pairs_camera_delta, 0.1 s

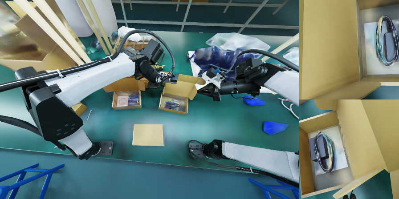R 268 -43 459, -66 6 75, 46 -76 46, 0. L 75 -83 481, 59 27 76, -24 96 -16, 0. Camera 554, -1 -40 -92

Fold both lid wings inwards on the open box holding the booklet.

R: position x=-9 y=+2 z=-2 rotation rx=+0.4 ry=+1.0 rz=-0.1 grip=+1 | L: position x=-2 y=+4 z=-2 rotation rx=-3.4 ry=+3.0 rz=-2.5
